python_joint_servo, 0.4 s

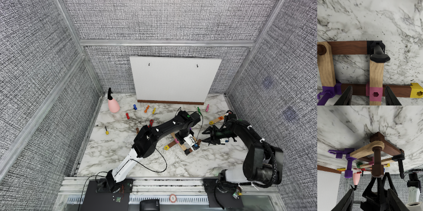R joints -11 83 52 -59 -45 91, 252 -232 112, 15 69 -71, -98 20 -1, 50. L joints -56 138 128 -77 11 91, 240 -111 74, -13 -14 -98, -54 84 -5, 48. Camera -124 59 886, 64 0 -77, 0 -100 0
right.servo_j([-0.190, 1.452, 0.914, -1.021, -0.786, 1.582])
right.gripper.move(0.050)
left.servo_j([-0.976, 2.407, 2.231, -1.340, 0.201, 1.581])
left.gripper.move(0.048)

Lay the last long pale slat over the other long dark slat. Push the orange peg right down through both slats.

right.servo_j([-0.250, 1.552, 1.136, -1.168, -0.609, 1.379])
left.servo_j([-0.902, 2.259, 2.085, -1.298, 0.199, 1.452])
